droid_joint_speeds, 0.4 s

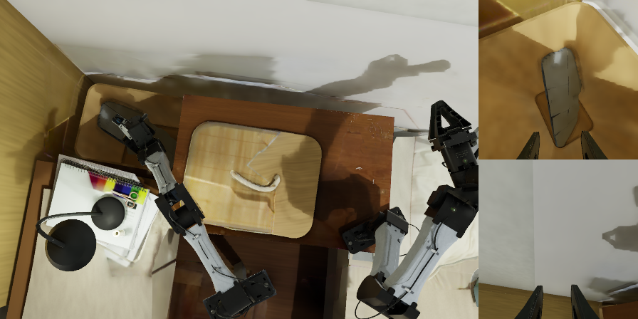R joints -58 44 54 -9 -50 78, 238 -366 416, 99 -14 1, -2 -22 -98, 29. L joints 6 180 142 -10 -15 -14, 664 347 -152, 61 32 -72, 45 -89 -2, 43. Camera 208 132 1248, 14 -7 -99, -43 -90 0

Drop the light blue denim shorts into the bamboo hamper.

[0.00, 0.00, 0.00, 0.00, 0.00, 0.00, 0.67, -0.02, -0.42, -0.23, -0.29, 0.13, 0.09, 0.53]
